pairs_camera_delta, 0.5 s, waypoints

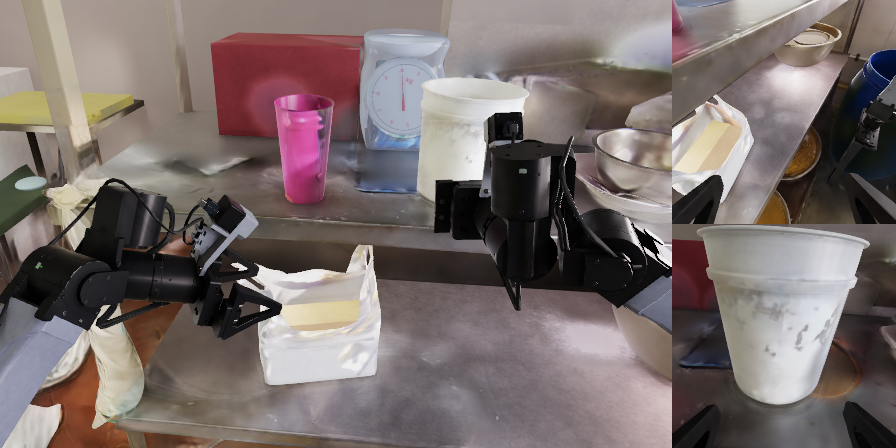R 191 -47 640, 5 -41 91, 100 -1 -6, 92. L -101 84 650, 83 15 53, 42 44 -79, 92. Camera 767, 2 -89 -46

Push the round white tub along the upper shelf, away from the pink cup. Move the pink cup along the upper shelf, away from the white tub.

R: position x=-7 y=-15 z=+1 rotation rx=+1.0 ry=-1.5 rz=+2.0 | L: position x=+9 y=-93 z=-28 rotation rx=+9.6 ry=-1.1 rz=-13.9
